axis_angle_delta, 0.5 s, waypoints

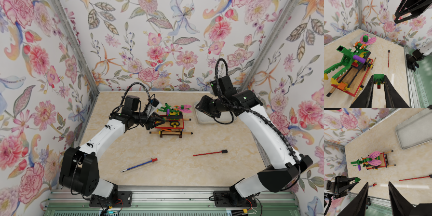R 324 -128 315, 51 33 -80, -17 -87 -47, 40. L 314 54 237, 19 -90 -40, -92 -30 25, 21. Camera -137 60 876, 64 -1 -77, 0 -100 1

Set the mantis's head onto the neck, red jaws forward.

right position: 0.0 0.0 0.0; rotation: 0.28 0.79 -0.54 0.1; gripper: 4.0
left position: 4.3 3.4 9.8; rotation: -0.76 -0.52 -0.39 26.8; gripper: 1.0
